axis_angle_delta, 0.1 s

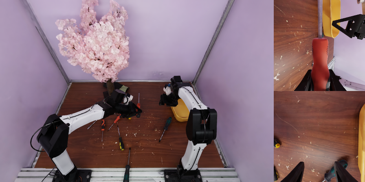R 406 -239 122, 22 30 -93, 6 -95 -30, 52. L 316 -62 163, 16 -81 -56, -3 -57 82, 27. Camera -125 -54 860, 66 0 -75, 0 -100 0

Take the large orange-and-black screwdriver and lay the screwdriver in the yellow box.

right position: -2.2 8.4 5.1; rotation: 0.99 0.11 -0.05 25.9; gripper: 5.2
left position: 0.0 0.0 0.0; rotation: -0.60 0.34 -0.72 0.1; gripper: 0.0
